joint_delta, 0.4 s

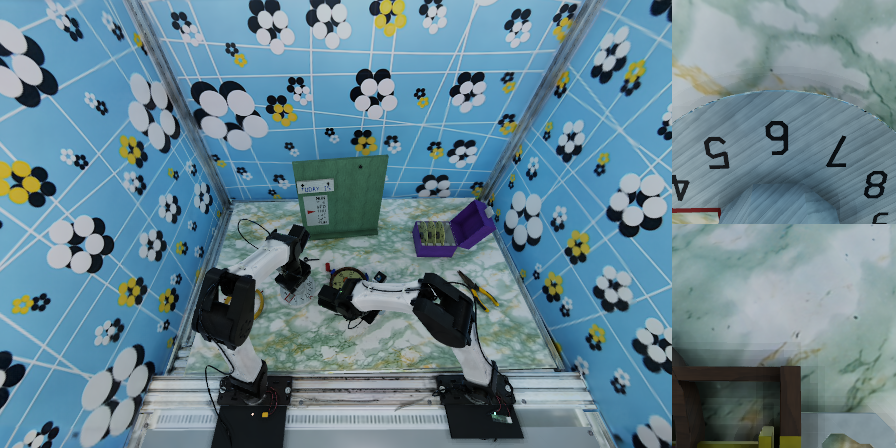R joints 63 122 83 -60 35 106, 248 -35 25, 45 -39 -80, -65 -76 0, 15. L joints -17 98 68 -57 0 -72, 294 209 63, 2 -1 -100, 81 -59 3, 46. Camera -129 66 893, 64 1 -77, 0 -100 -2

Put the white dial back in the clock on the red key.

R500499500498492505485 L404564640416495419454
